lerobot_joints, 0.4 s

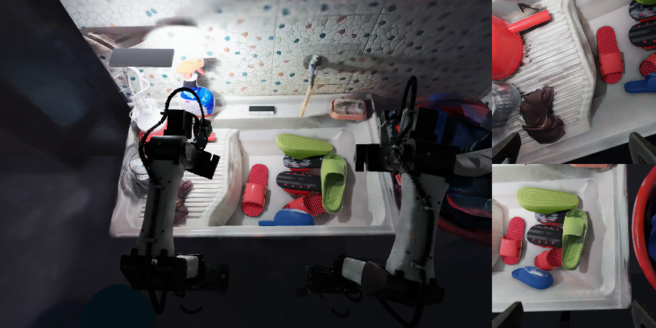R joints -13 76 98 -83 -6 -11, 274 -275 491, 48 -1 -88, -1 -100 1, 94. L joints -1 79 86 -75 5 18, 293 209 426, 36 -9 -93, -34 -94 -4, 94. Camera -90 46 1153, 46 3 -89, 2 -100 -2
{"right_j1.pos": -12.7, "right_j2.pos": 76.2, "right_j3.pos": 97.9, "right_j4.pos": -83.4, "right_j5.pos": -5.6, "right_j6.pos": -11.0, "right_grip.pos": 100, "left_j1.pos": -1.1, "left_j2.pos": 78.9, "left_j3.pos": 85.8, "left_j4.pos": -75.4, "left_j5.pos": 4.9, "left_j6.pos": 18.4, "left_grip.pos": 100}

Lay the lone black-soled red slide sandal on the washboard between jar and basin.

{"right_j1.pos": -12.7, "right_j2.pos": 76.2, "right_j3.pos": 97.9, "right_j4.pos": -83.4, "right_j5.pos": -5.6, "right_j6.pos": -11.0, "right_grip.pos": 100, "left_j1.pos": -8.9, "left_j2.pos": 83.3, "left_j3.pos": 80.4, "left_j4.pos": -67.8, "left_j5.pos": 3.2, "left_j6.pos": 25.7, "left_grip.pos": 100}
